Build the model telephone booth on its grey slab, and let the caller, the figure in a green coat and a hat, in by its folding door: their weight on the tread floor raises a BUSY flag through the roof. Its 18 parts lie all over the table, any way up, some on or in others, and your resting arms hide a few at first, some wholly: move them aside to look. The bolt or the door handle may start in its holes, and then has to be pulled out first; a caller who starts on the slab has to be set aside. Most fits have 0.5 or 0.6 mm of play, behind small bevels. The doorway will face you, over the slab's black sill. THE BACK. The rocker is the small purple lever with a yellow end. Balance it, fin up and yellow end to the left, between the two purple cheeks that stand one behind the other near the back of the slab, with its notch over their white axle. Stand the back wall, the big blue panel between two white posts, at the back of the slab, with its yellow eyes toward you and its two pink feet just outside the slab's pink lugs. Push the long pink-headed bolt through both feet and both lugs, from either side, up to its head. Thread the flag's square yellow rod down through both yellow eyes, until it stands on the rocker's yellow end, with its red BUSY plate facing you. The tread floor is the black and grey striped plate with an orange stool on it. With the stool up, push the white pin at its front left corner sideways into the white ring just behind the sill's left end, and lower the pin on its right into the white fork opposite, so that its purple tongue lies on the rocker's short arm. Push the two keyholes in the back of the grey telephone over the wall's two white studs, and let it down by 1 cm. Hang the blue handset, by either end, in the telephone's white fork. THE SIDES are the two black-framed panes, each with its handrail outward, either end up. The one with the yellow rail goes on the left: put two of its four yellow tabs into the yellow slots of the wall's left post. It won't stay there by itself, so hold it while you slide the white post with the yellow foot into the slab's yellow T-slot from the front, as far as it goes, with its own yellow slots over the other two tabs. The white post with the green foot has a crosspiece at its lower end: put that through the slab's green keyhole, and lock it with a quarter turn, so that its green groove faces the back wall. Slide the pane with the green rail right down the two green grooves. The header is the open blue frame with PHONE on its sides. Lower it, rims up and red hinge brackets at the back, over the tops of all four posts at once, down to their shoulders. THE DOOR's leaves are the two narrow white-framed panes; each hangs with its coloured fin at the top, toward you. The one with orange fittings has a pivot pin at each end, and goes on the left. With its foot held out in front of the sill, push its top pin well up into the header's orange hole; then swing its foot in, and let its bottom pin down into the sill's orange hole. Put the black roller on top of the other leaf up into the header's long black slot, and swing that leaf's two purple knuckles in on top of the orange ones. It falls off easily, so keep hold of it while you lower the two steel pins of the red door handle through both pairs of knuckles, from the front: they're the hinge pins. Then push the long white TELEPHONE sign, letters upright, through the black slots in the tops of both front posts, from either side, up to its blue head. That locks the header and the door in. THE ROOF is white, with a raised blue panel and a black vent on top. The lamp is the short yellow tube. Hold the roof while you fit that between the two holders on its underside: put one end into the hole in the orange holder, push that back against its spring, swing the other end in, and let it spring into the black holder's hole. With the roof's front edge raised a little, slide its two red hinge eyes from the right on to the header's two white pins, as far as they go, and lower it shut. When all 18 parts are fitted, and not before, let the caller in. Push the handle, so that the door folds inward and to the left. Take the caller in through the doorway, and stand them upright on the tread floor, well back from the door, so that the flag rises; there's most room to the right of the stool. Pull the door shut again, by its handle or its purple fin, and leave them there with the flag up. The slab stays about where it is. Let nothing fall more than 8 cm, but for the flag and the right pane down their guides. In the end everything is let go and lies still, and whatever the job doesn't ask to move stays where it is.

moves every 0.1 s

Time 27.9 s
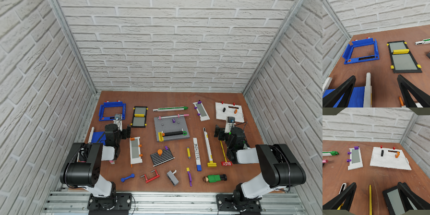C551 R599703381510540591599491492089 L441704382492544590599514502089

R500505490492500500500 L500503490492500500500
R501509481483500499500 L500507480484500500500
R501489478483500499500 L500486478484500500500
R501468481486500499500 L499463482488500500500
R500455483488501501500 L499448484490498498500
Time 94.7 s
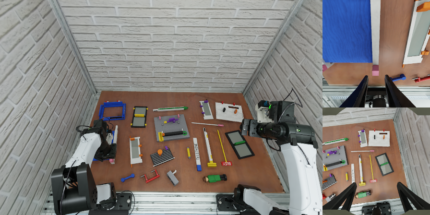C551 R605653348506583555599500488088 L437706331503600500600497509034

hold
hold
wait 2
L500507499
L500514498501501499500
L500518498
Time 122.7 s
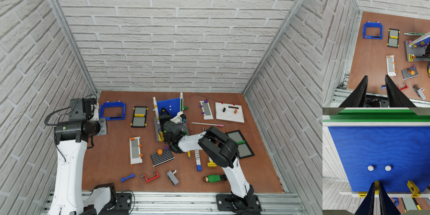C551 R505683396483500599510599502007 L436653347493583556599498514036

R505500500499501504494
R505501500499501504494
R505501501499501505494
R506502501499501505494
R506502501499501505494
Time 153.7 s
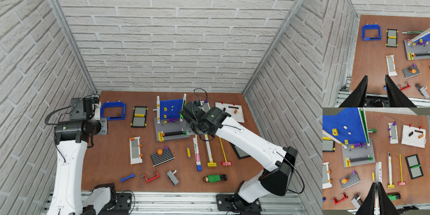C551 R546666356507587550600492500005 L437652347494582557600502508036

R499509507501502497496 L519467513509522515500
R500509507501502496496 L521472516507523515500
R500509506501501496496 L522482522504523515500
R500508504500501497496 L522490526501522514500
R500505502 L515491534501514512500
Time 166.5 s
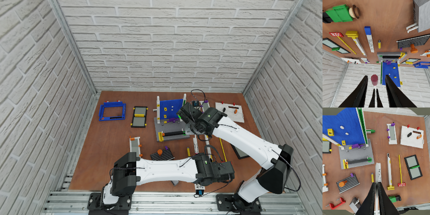C551 R546668357511586550599489498005 L545681323508579560400509502036

L504499500
L503499500
L502499500
L502499500
L502499500
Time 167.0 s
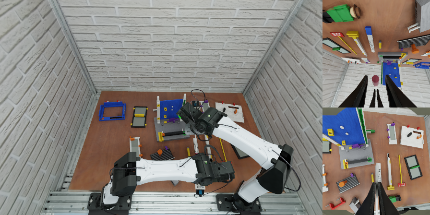C551 R546668357511586550599489498005 L545681323509579560400509502036

L501498500500499499470
L501498500500499499470
L501498500500499499486
L501498500500500499494
L501498500500500499494
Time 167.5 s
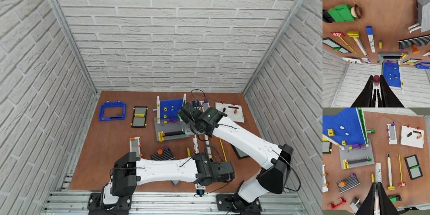C551 R546668357511586550599489498005 L546681323509579560401510502013

L501498500500500500494
hold
hold
L501498500
L501498500
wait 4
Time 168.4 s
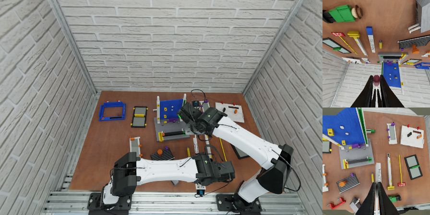C551 R546668357511586550599489498005 L546681323509580560401510502013

R500500501500500500522
R500500501500500500522
R499501501500500500516
R499500501
R500500501 L499502500
R500500501
R499500500 L499502500
R499500500 L499502500
R499493496 L498502500
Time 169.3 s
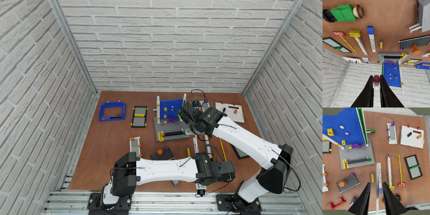C551 R546668357511586550599489498025 L546680323510579560401511502013

R498485491 L498502500
R498478486 L498502500
R498476481 L498502500
R502480481
R505484482499502497500
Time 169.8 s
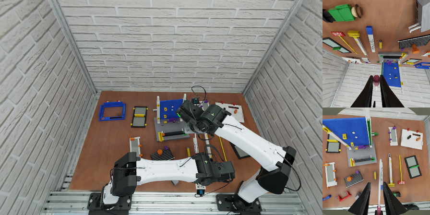C551 R542659354507585552600492500025 L546681323509579560401510502013

R507493487498503496500
R507499491499503497500
R507502495499503497500
R505502496499502497500
R505502497
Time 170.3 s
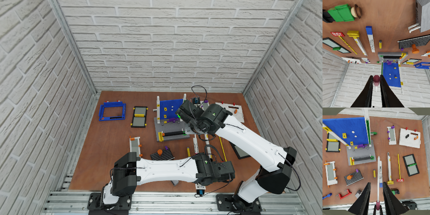C551 R543657352508586551600491499025 L546681323509579560401510502013

R504502497
R503501498
R502500498
hold
hold
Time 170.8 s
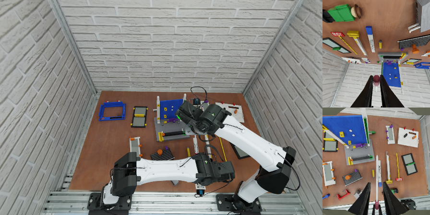C551 R544657351511586551599489498025 L546681323509579560401510502013

hold
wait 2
L498501493500493495490
L495502486499486490490
L495503480496484488490
L497501473494485487490
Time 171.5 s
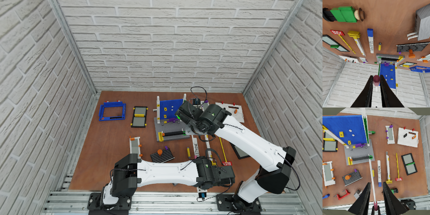C551 R544657351511586551599489498025 L545682319508579560402516493013

L496501476492486488490
L495503479490486489490
L493506483489485491490
L492508484488484492490
L491512480486484494490
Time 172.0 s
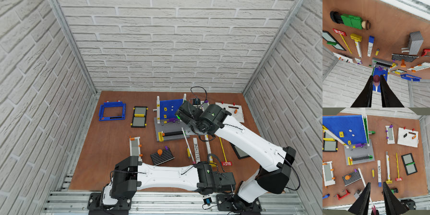C551 R544657351511586551599489498025 L544685314507583555406525475013

L490516476484484495490
L488520470482484497490
L486524466480482498490
R488502509503492500540 L485524464480481499490
R476504517507484499540 L485524464480480500490
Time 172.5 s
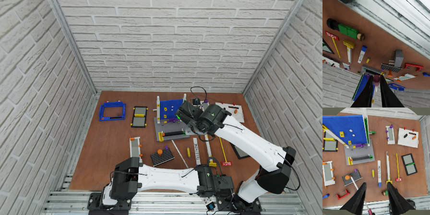C551 R543658352510585551599488501054 L540691305503592540414523454013

R468510523509477497540 L486522466483480501490
R463513527511474495524 L488521468485480501490
R462515528512473493514 L492519472489480500490
R462516529512473493500 L496517476492480499490
R463519527513473491500 L503513481496482495490
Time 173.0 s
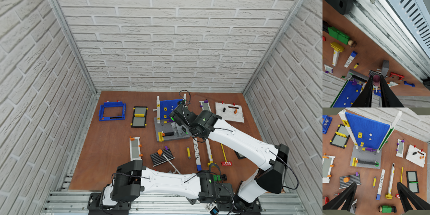C551 R533665359499580560594479528087 L538696296499596529427519435013

R464520526513473490500 L508510485498483493490
R465518524514473490500 L510507487498484491490
R466516524515473490500 L511506489498484490490
R468516522516474489500 L508506491497483490490
R469515521516475489500 L506505491497483490490
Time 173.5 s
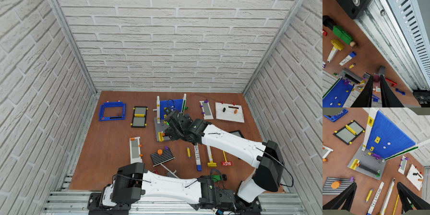C551 R524675365491573568576461552087 L540698293503596529441525423013

R470514519517476489500 L504501491497482489490
R472513518517476489500 L503497491497482488490
R474512516518477488500 L501492494502482488490
R476510515519477488500 L500487497506483487490
R477509513519478487500 L498476498513487486490
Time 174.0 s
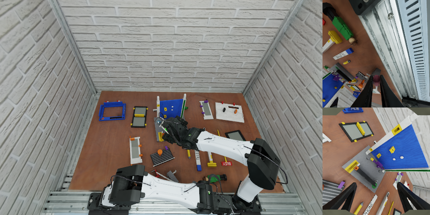C551 R518684369483564575550440562087 L539701291505594533459532415013

R479508512520479487500 L495467500517491486490
R482505510519481489500 L495455497513492483490
R484503508518483490500 L494448496508491481490
R486500507516485492500 L493448496504490481490
R488500505516486491500 L492449494499489480490
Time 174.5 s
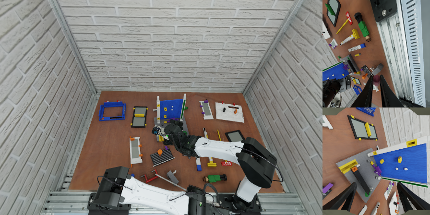C551 R515690371476554581525423559087 L538687287520587545473549417013

R491504503515486490500 L493450491495488478490
R492502503512490493500 L495463493495490483490
R494504502510491493500 L495461494493488481490
R495504501510492494500 L495460494492487480490
R499509498507493494500 L491460492488485479490
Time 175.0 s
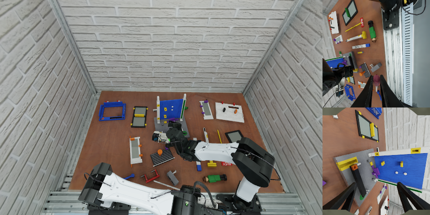C551 R515694370474548583508415552087 L535674285532585543493547412013

R501514496504495495500 L488460490485484478490
R499508498503496498500 L479482489485485488490
R496502500502498500500 L472505488486488499490
R495498502502498502500 L466526487488490508490
R494497502502498502500 L472526488490493509490
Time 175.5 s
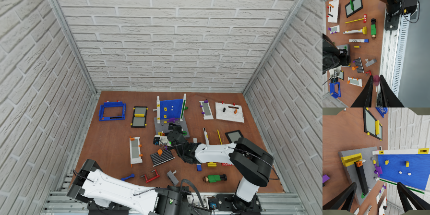C551 R516697369474549583502414551087 L527673282531587537510536407013

R495498502502498502500 L474519479486492505490
R495498502502498503500 L476512469482491500490
R495498502501499502500 L480507471483492498490
R497500500 L495495468482496492490
R498501500 L511485466481499486490
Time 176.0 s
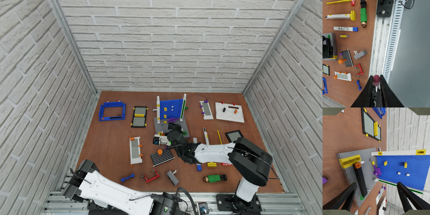C551 R516696369473547584503413550087 L520678274528593526515523404013

L523474465482506482490
L530467466484512481490
L525471475488511484490
L528463477491515483490
L530457478492518481490
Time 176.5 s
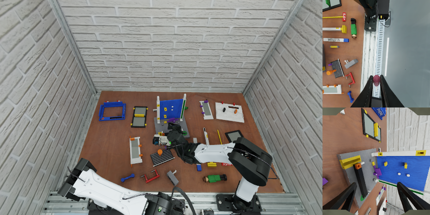C551 R515696369472547584503413550087 L527672266542590511506509401013

L527458481493516483490
L528452481493516481490
L529449482494517479490
L526451485494515480490
L526446485495515479490
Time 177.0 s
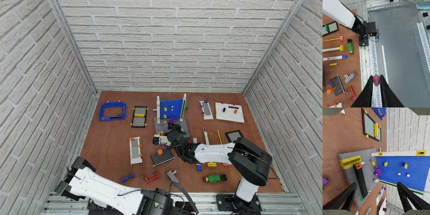C551 R515696369472547584503413550087 L535662261556583499489506401013

L526441484496516477490
L524444485496515478490
L523441486497515477490
L521438487497515476490
L519440488497514477490
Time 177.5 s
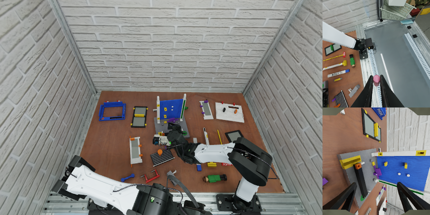C551 R515696369472547584503413550087 L542650258569572489475509404013

L517435488498514475490
L516431488499515474490
L514435489499514475490
L512430490500514474490
L510428490501514473490
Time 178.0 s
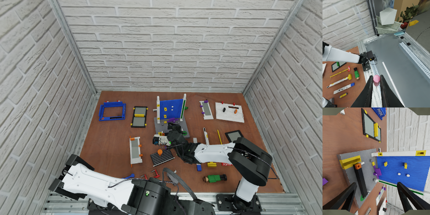C551 R515696369472547584503413550087 L547637255579558481465518408013

L508432491500513475490
L506428492501513473490
L503427492502513472490
L501432493501511474490
L498426493502511472490
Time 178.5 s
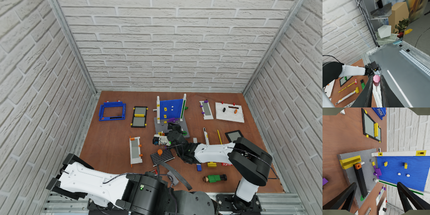C551 R515696369472547584503414550087 L550623254586544474459530414013

L496422494503511471490
L496431495502510474490
L494430496502509474490
L492432497503509474490
L491440497502508477490
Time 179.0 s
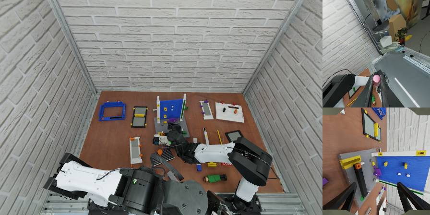C551 R515696369472547584503414550087 L550609254591529469459543420013

L490439497502507477490
L488442497502507478490
L488444498501506480490
L488446499500506480490
L487448499500505481490
